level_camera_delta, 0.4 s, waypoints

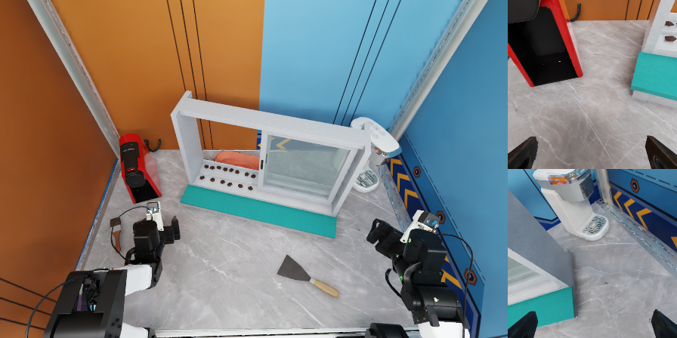R 398 668 319, 22 51 83, 87 29 -40, 95. L -289 827 424, -15 47 87, 99 7 13, 92. Camera 901, 3 78 62, 100 -3 0

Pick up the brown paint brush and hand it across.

L418476502475493491489
